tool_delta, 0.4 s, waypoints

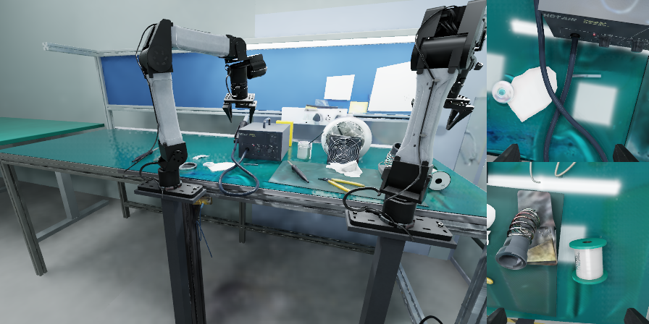R 592 111 728, 0 98 22, 96 6 -26, 89. L -9 117 878, 4 94 34, 99 2 -15, 71. Camera 314, 0 31 95, 100 0 0

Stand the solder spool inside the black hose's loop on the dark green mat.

R499521528503490495499 L483555526505499488495
